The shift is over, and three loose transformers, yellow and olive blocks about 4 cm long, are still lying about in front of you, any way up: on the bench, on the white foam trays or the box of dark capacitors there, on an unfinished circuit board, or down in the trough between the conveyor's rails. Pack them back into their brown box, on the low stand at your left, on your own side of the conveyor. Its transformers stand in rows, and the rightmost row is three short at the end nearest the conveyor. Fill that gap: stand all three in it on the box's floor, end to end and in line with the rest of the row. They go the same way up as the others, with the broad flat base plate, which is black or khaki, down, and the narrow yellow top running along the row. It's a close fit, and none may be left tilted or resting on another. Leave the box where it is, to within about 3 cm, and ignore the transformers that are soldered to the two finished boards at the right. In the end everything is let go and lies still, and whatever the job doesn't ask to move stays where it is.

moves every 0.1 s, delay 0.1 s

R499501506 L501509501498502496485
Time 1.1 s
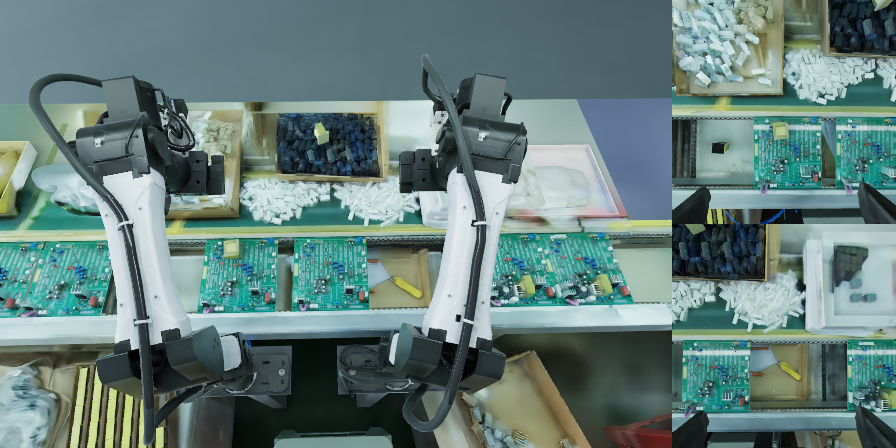C561 R540639354496588547600502504092 L436640351500589546600499502092

R498502512501498500500 L502519502497503492485
R496506530502497500465 L507541502495507480493
R492508545504494500465 L512557502495511469500
R485514558504492500483 L517561498500512458500
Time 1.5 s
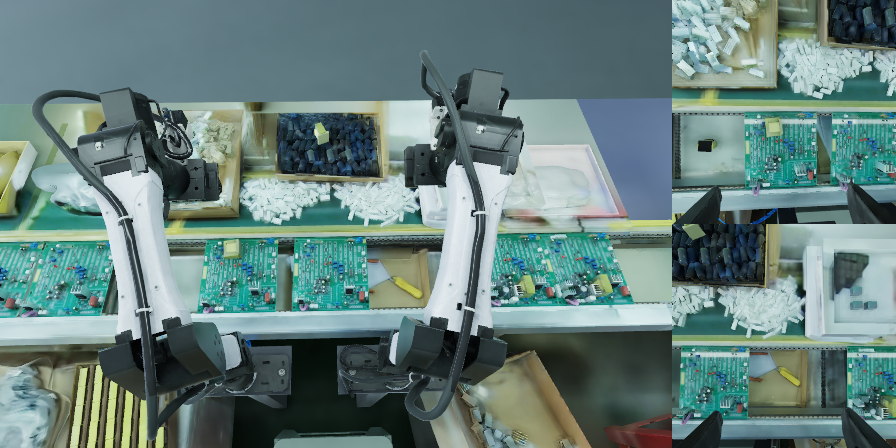C561 R540640360496588548600502505066 L435650351510591541599488502078

R480516564505491501500 L523555497508511452500
R473518566506491501500 L524535497515507455500
R470518567506491501500 L523518500519504460500
R464518564507491502500 L517502504520502471500
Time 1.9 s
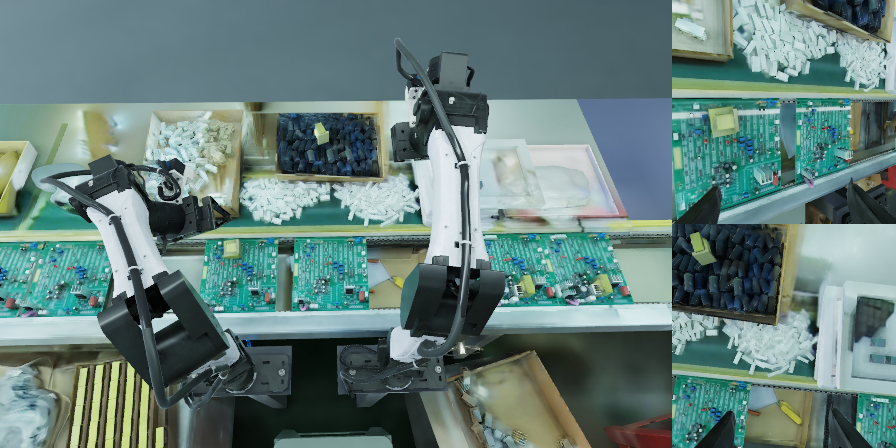C561 R534650381491586550599502516057 L437673347549577540585447500078

R462520563507491502500 L512495505517501479500
R457523559507491502500 L508490506513501488500
R453525558507491503500 L505491506510501493500
R449529553507491503500 L503492505507501496500
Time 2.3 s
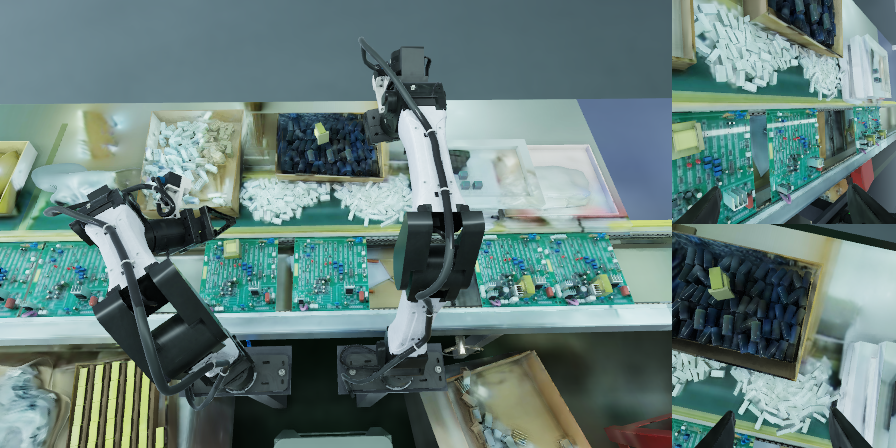C561 R521661402484583553596501527057 L440675347562561549573432493078

R447531551507491504500 L502494503505501497500
R447530543506492504500 L502495503504501498500
R449529538505492504500 L501496503504500498500
R455522529505494504500 L501497502503500498500
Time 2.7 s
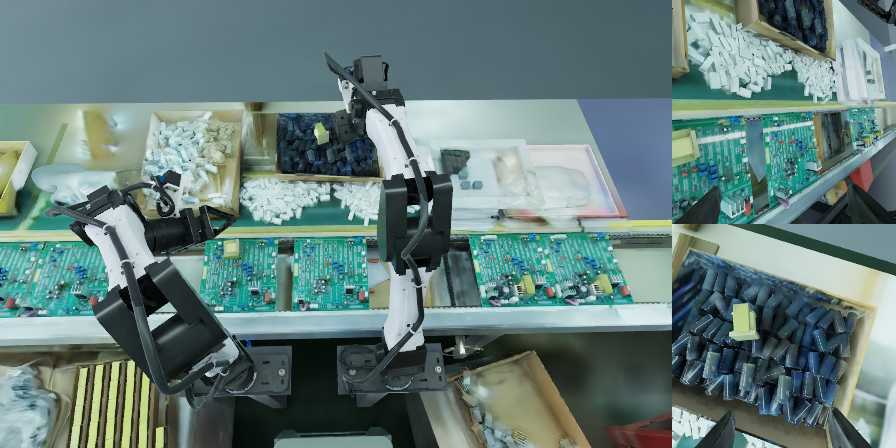C561 R505676417478580555593501537057 L441674348564558550572431490078

R461516524505495504500 L501498501
R470507517504496504500
R477501514504497503500
R484494511504498503500
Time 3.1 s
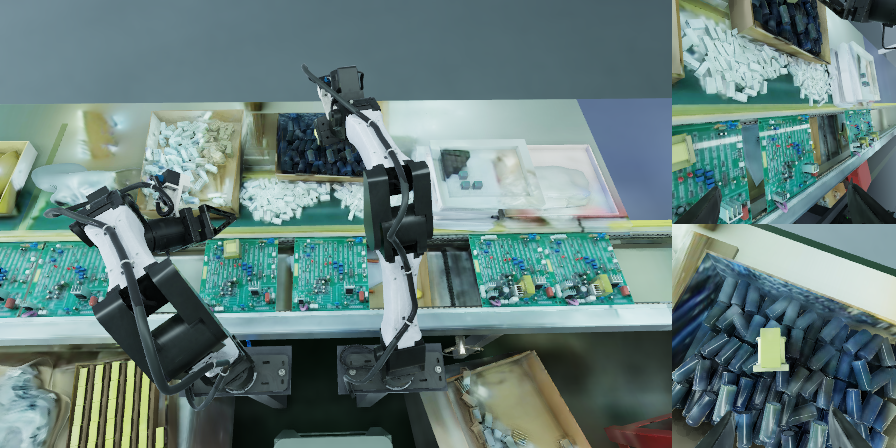C561 R495685422474579555591501541057 L441673349565556552570430488078

R488490510504499503500
R490489509504499503500
R491489508504499503500
R491490507503499503500
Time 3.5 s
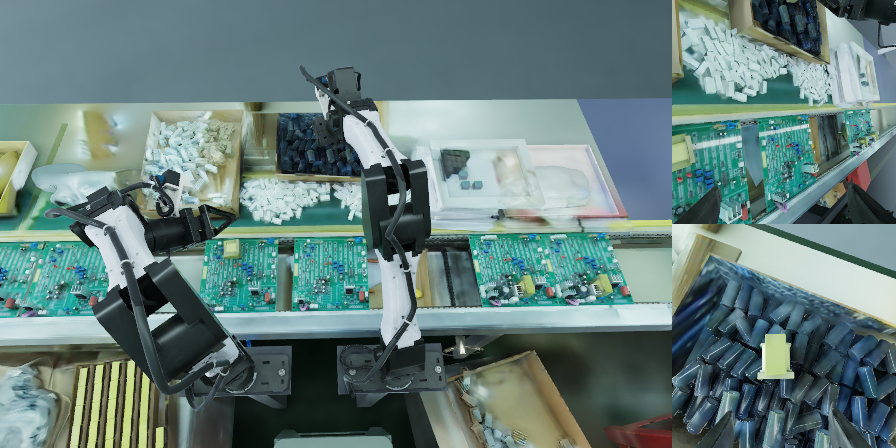C561 R494685423473579556591501542057 L441673348565556552570430488078

R491491507503499503500
R492493505502499502500
R493496503
R496499501
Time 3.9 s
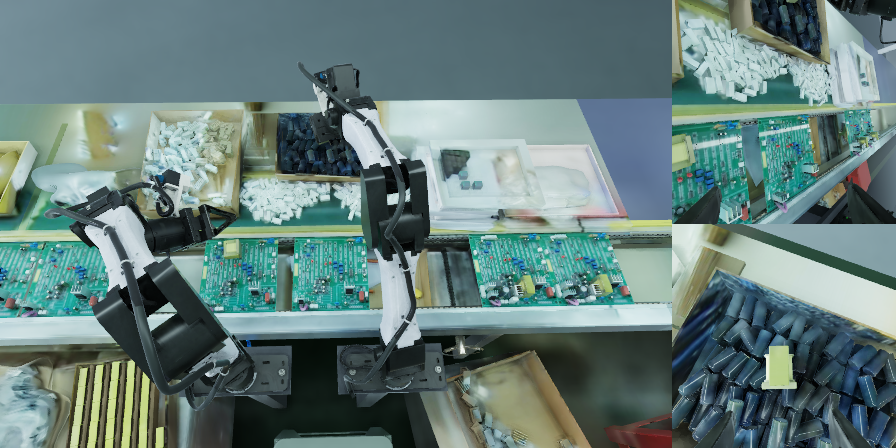C561 R492683424472577557591502542057 L441673349565556552570430488078

hold
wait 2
R500503501
R500505502500499500500
R498510505501498500500
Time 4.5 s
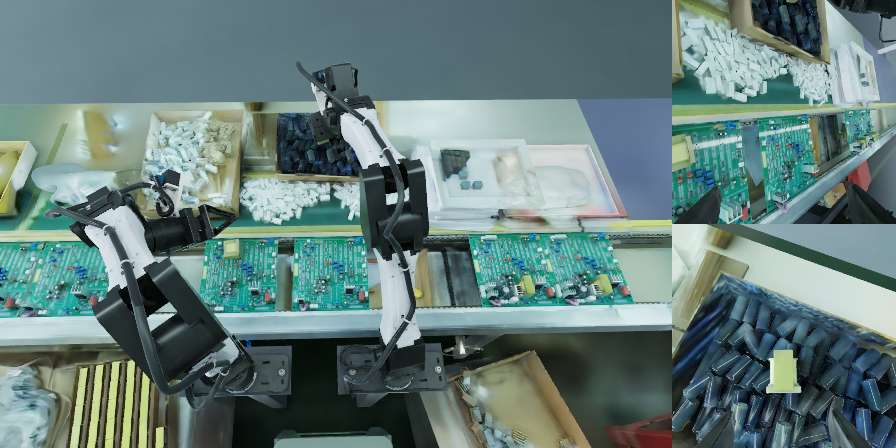C561 R491684425471577557590502543057 L441673349565556552570430488078

R497514507501497500500
R497520507
R498524507
R498524507
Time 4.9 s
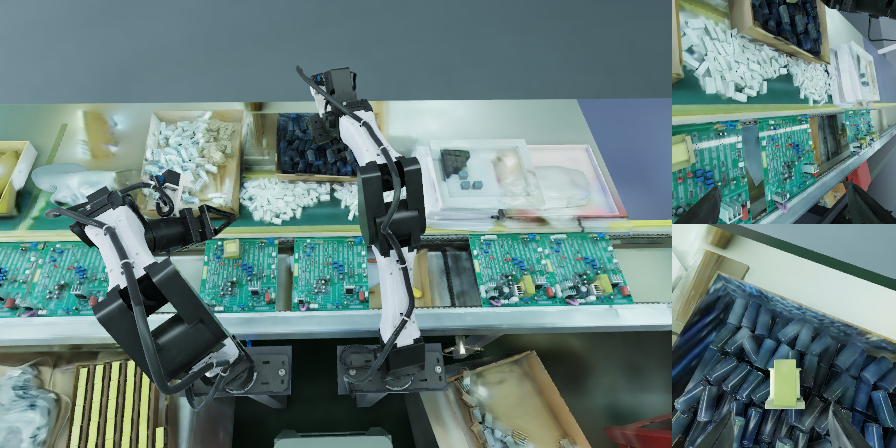C561 R490688427469576558590503544057 L441673349565556552570430488078

R499522506
R499521505
R500523504
R500521502498498498500
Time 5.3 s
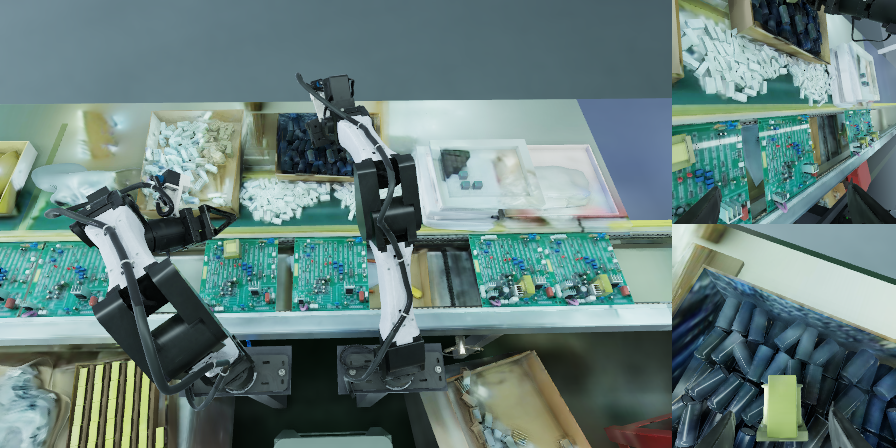C561 R489694430469575558590503544057 L441673349565556552570430488078

R501519499498498498500
R501511499499498498500
R501503499
R501502499
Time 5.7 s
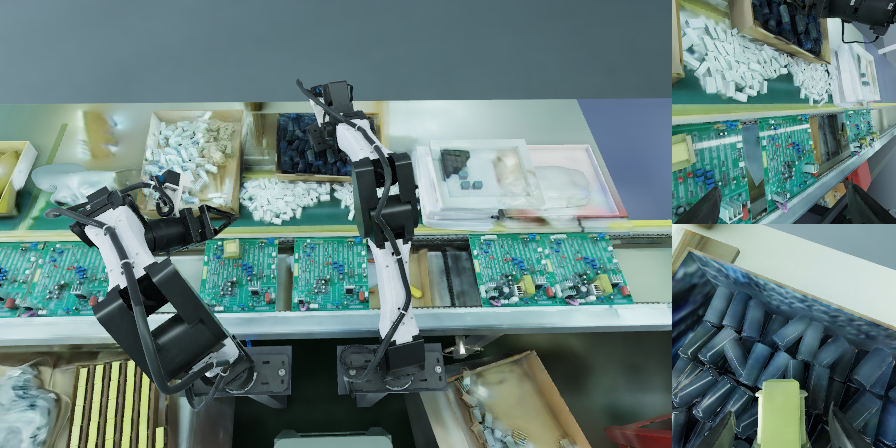C561 R489699430469576557590504544057 L441673348565556552571430488078

R501502499
R501502499
R501502499
R501502499
R501502499
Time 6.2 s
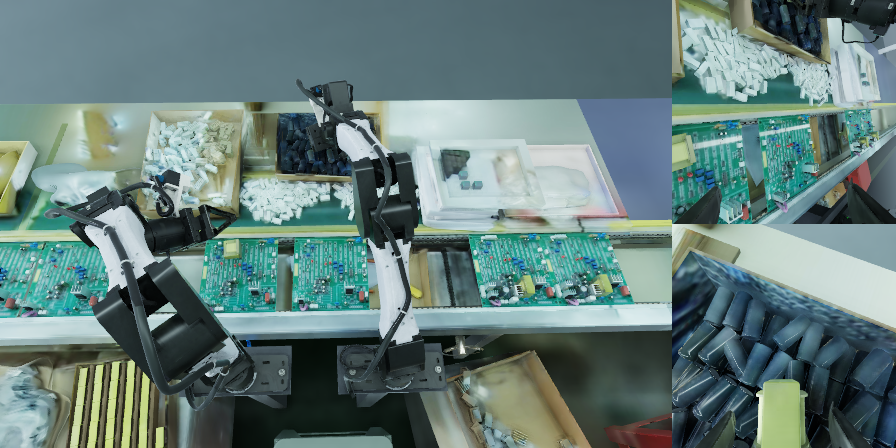C561 R489699431469576557589503545057 L441673348565556552571430488078

R501502499
R501502499
R501502499
R501502499
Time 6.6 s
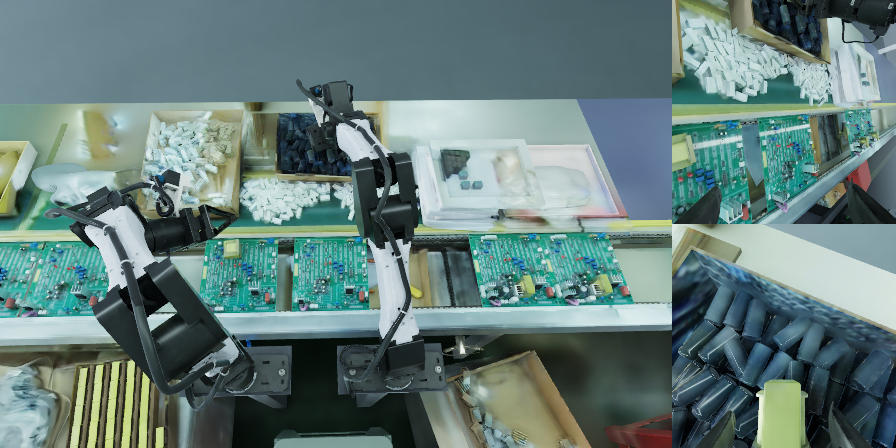C561 R489699431469576557589502546057 L441673348565556552571430488078

R501502499
R501502499499500500460
R501502499499500500460
R501502499499500500464
R501502499500500500469
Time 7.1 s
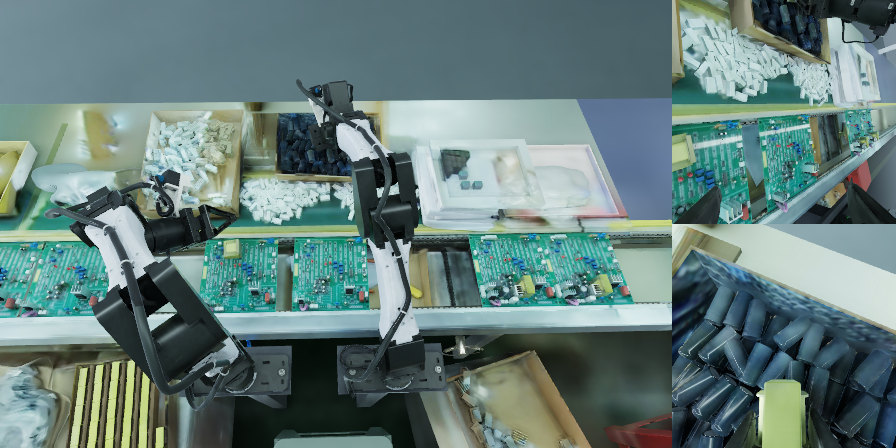C561 R489699431469576557589502546031 L441673348565556552571430488078

R501502499500500500469
R501502499499500500469
R501502498
R501502498
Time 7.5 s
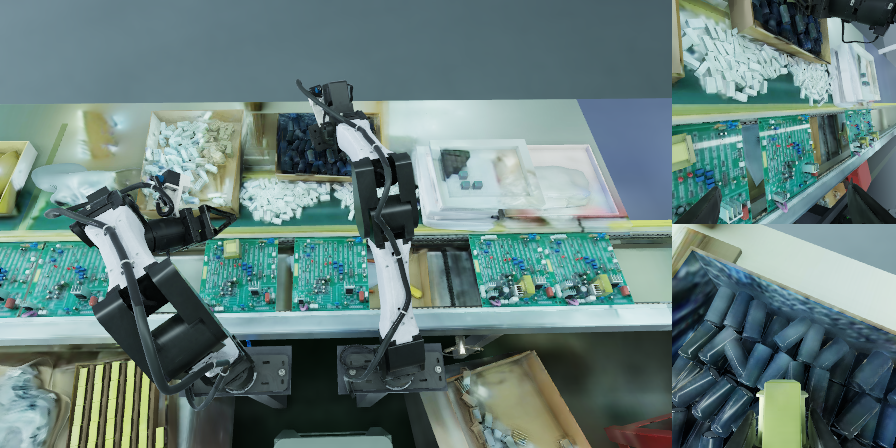C561 R489699431469576557589502546031 L441673348565556552571430488078

R501501499
R501502499
R501498498
R500495497
R500483493500499500490
R499470490
R492458483503494503490
R484447481508489505490
R468441476512480508490
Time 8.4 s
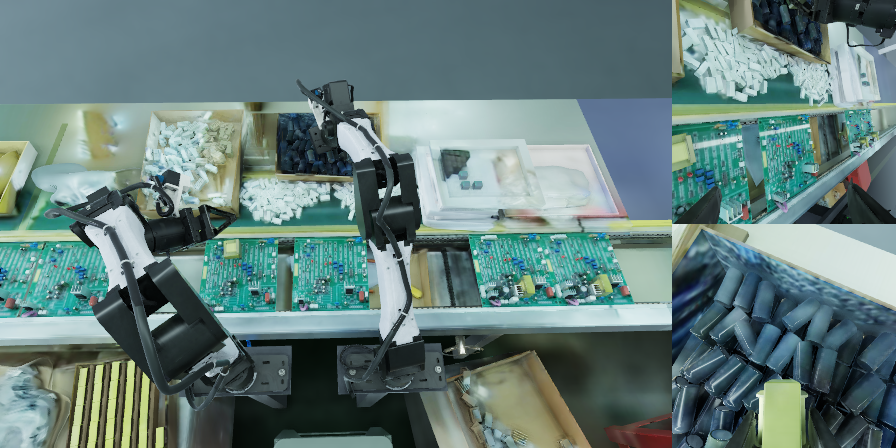C561 R489698425468579552588504548031 L441673348565556552571430488078

R454436472516473511490
R440441463520464514490
R433449453520458516490
R436458443521456516490
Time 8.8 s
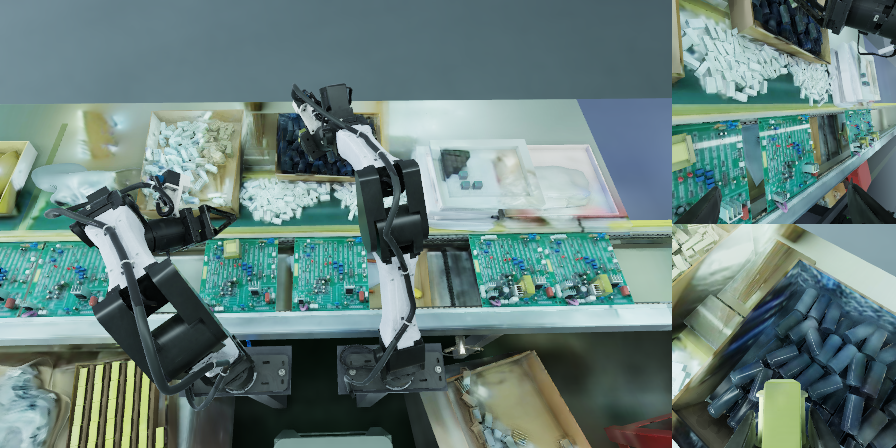C561 R478690416447570548572507569031 L441673348565556552571430488078

R440461438522455517490
R447463431523456517490
R452464427524456518490
R461467422525457519490
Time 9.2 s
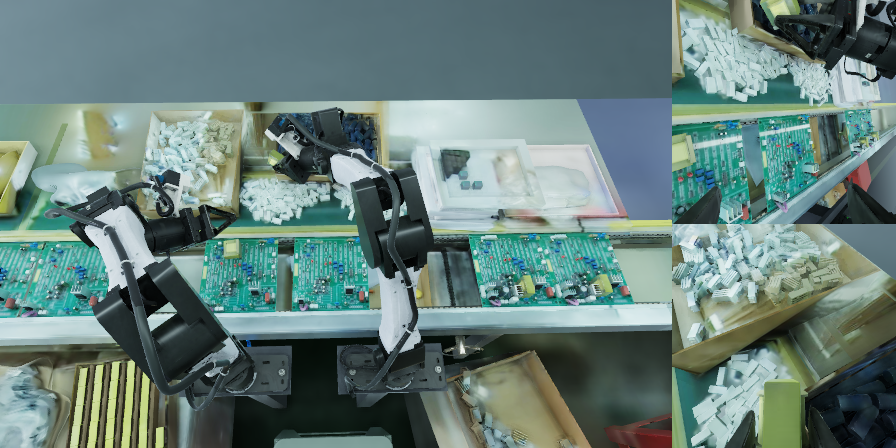C561 R463688397420553529536503593031 L441673348565556552571430488078

R468471419525458520490
R477473420524462520490
R483475422523465520490
R489474433520471517490
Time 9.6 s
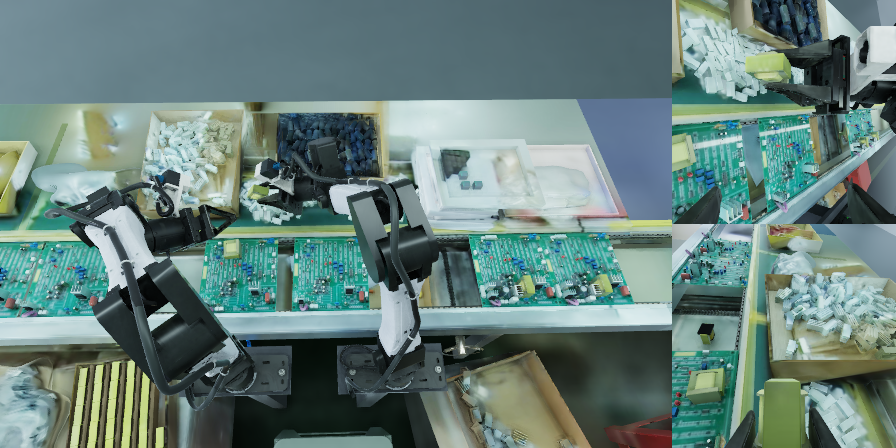C561 R455688374406533504500487599031 L441673348565556552571430488078

R493475443517475515490
R495474459514481513490
R497475471512486510490
R497477482509491507490
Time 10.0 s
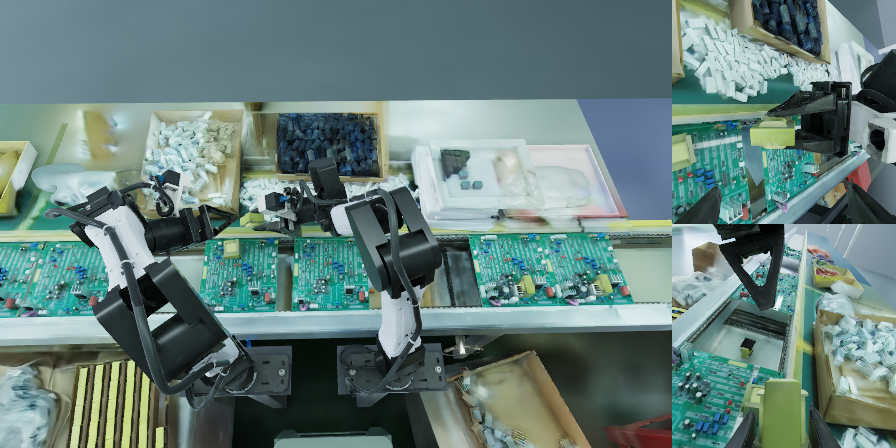C561 R454688358403522486481475595031 L441673348565556552571430488078

R497478489508494506490
R496479493507496505490
R496480495506497504490
R496481496506497504490
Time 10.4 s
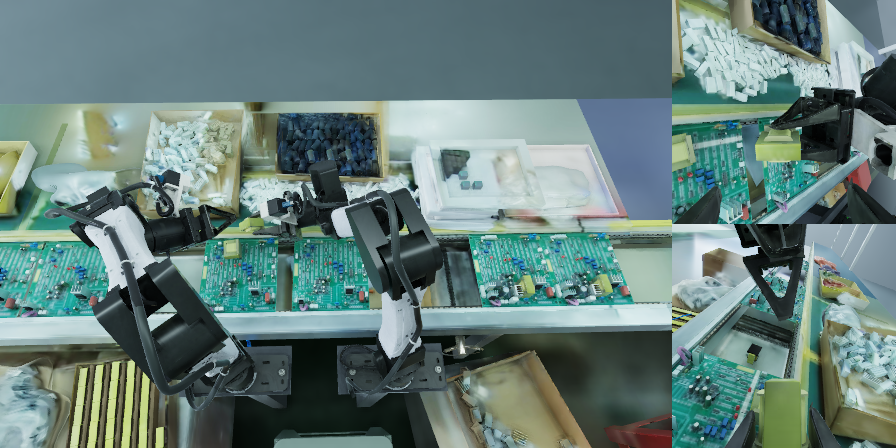C561 R454687356403520483478472593031 L441673348565556552571430488078

R497481496505497503490
R498484497504498503490
R498489499503499502490
R499495500
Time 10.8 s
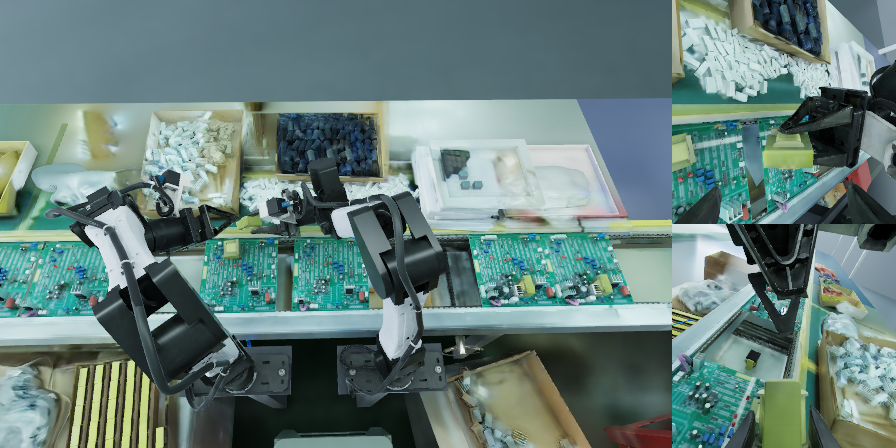C561 R454683355403518481476468592031 L441673348565556552571430488078

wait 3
L501500500
L503500500499501501500
L507502500497503501500
L510505500496504502500
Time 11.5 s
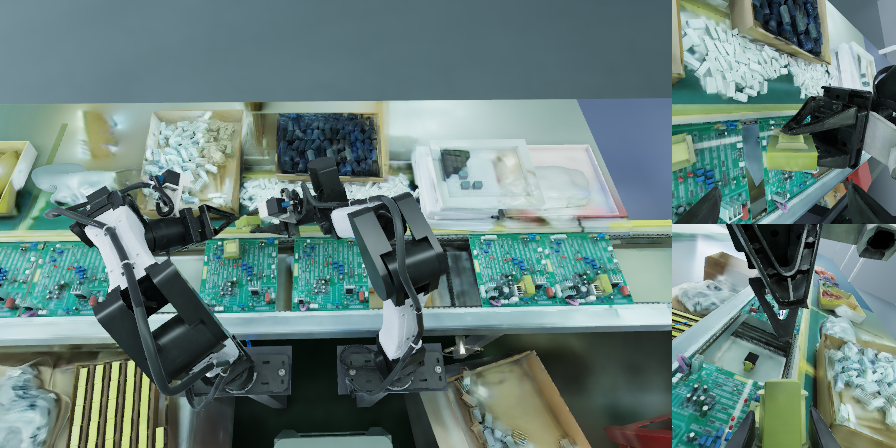C561 R454682355403517481476467591031 L441673348564557552571430488078

L515509503495506502500
L517513506494507501500
L519516506492507500500
L518519505490507499500
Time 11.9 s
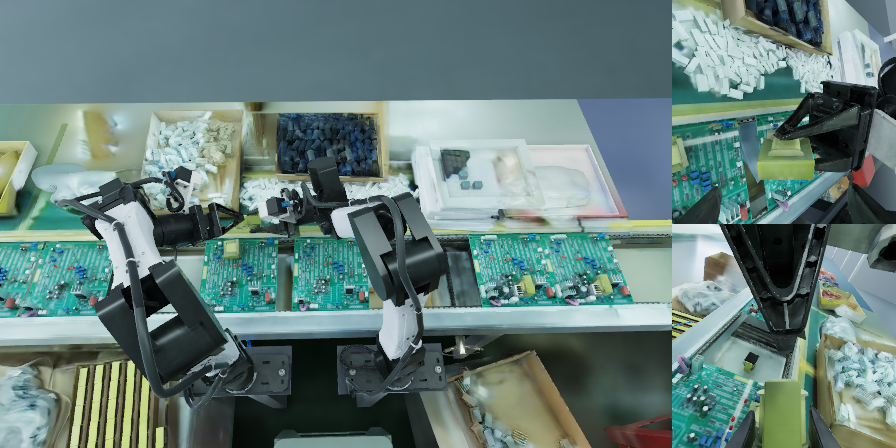C561 R454682355403517481476467591031 L445675350566559546572432486078

L515517504491506499500
L511514503493504499500
L506509502495502499500
L504507501496502499500
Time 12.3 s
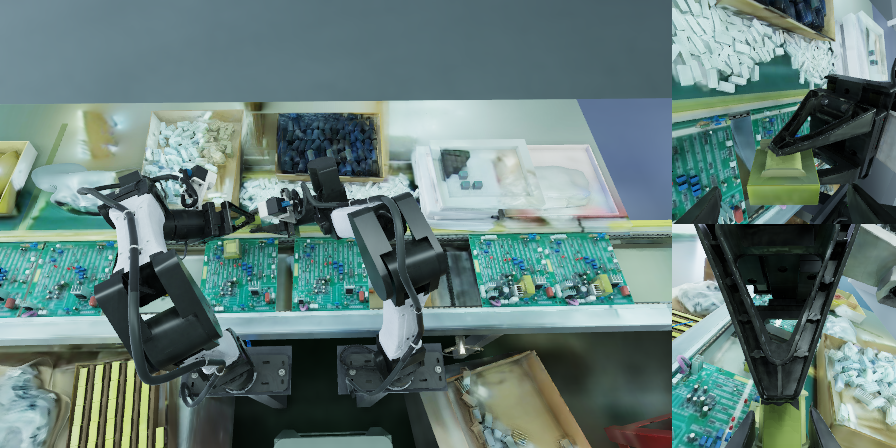C561 R454682355403517481476467591031 L449678351568562539571431486078

L503506501497502499500
L503506501497502500500
L503505501
L503504501
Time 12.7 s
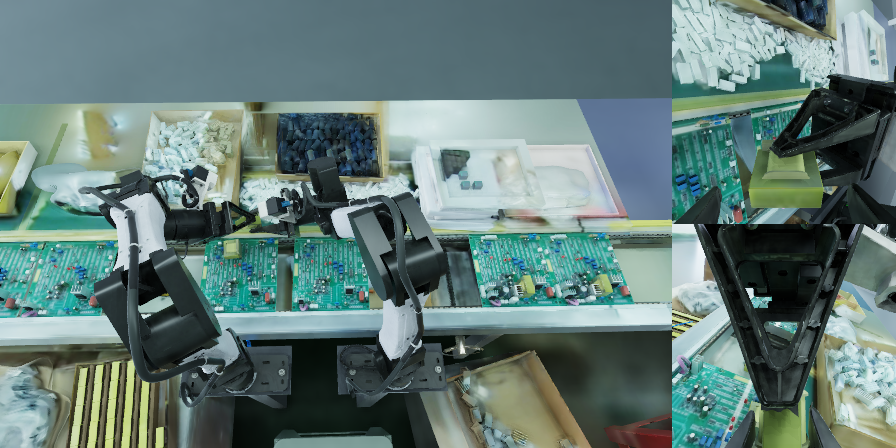C561 R454682355403517481476467591031 L449679351569562538570430487078

L502503501
hold
hold
hold
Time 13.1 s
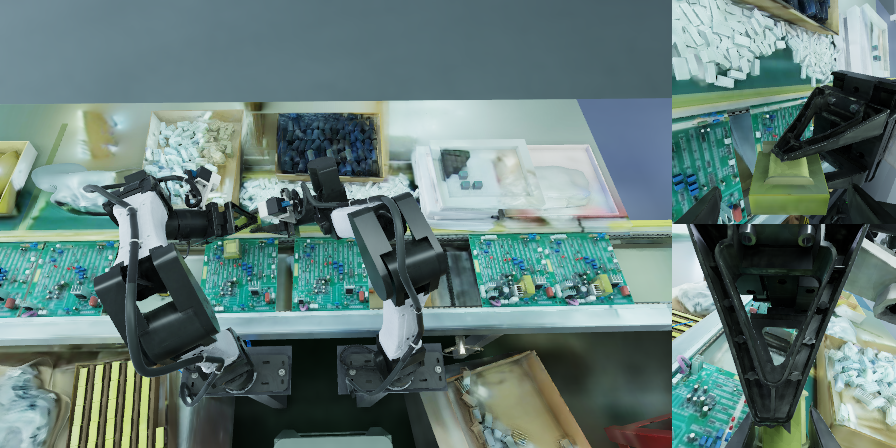C561 R454682355403517481476467591031 L450680351569563536570430487078

hold
hold
hold
L499498501
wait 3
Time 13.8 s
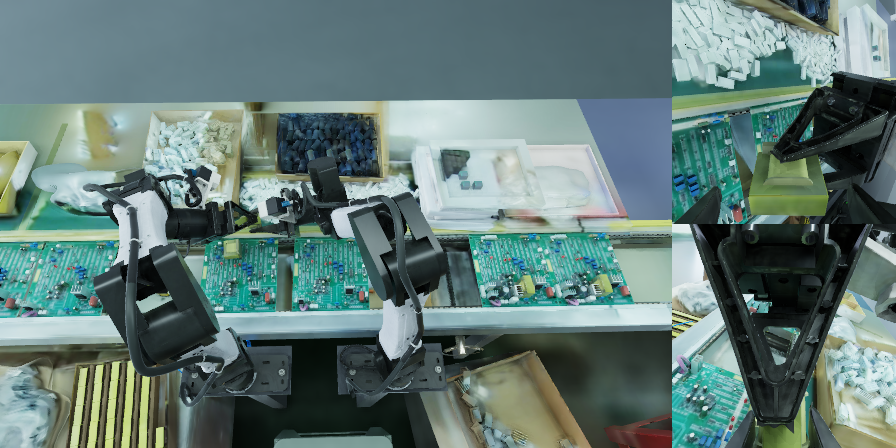C561 R454682355403517481477467591031 L450680352569563536570430487078

hold
L500500500501500500460
L500500500501500500460
L500500499500500499460
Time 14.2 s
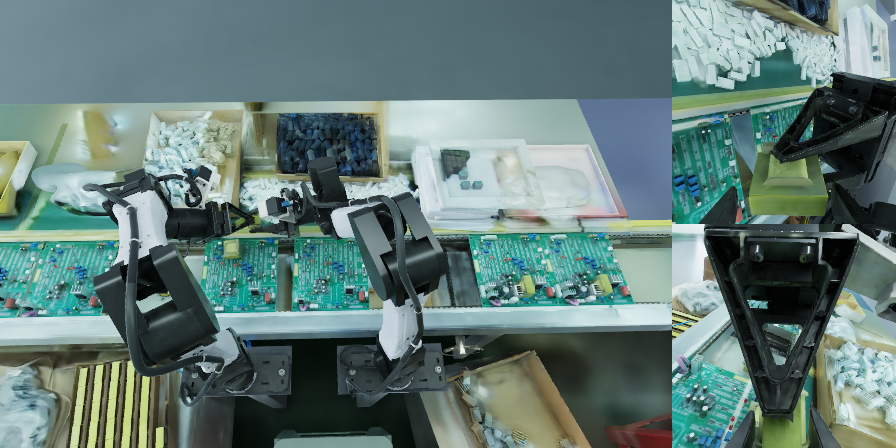C561 R454682355403517481477467591031 L450680352569562536570430487050

L499501499500500500460
L499501500500500500460
L499501500500500500460
hold
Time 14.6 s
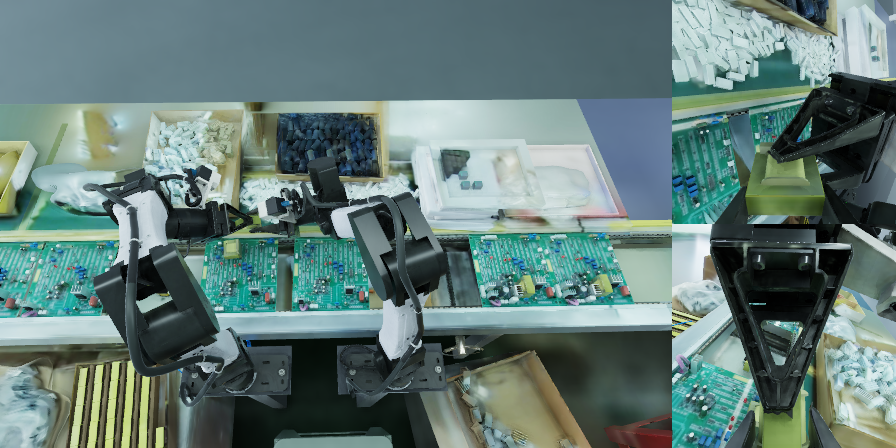C561 R454682355403517482477467591031 L450680352569562536570430487043

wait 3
R500499500500499500515
R500499500500499500515
R500499500500499500513
L501498500
R499499502 L501497500
